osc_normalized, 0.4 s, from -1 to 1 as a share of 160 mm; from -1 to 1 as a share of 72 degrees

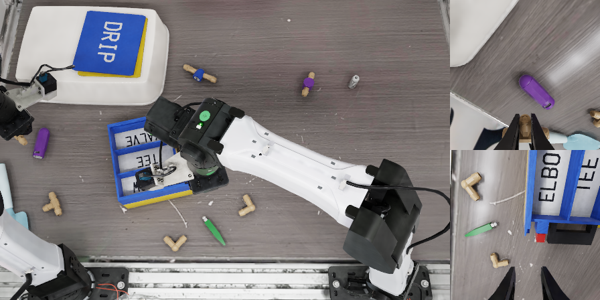R 198 51 126, 2 12 -99, 95 30 5, 29. L 319 439 74, 2 3 -100, -72 -70 -3, 14. Camera -8 -7 851, 33 1 -94, 0 -100 -2

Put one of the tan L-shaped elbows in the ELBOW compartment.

[-0.168, -0.176, -0.109, -0.121, -0.051, 0.077, 0.38, -0.143, -0.618, 0.212, 0.004, -0.111, 0.313, 1.00]
